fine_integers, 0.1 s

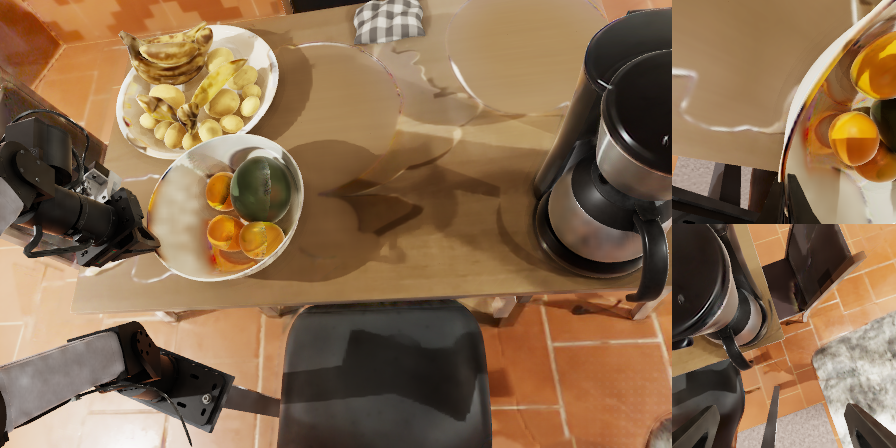R 282 -354 324, 49 0 -87, 2 -100 1, 92. L 172 374 97, 18 -18 -97, 71 -66 26, 4. Camera 45 -75 689, 35 29 -89, 33 -93 -17
28195,-35367,32430,30356,287,7972,9200,17163,37435,9713,26548,11593,1383,382

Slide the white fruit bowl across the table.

28200,-35366,32442,30353,292,7980,9200,16762,37903,9522,26787,11795,1311,208
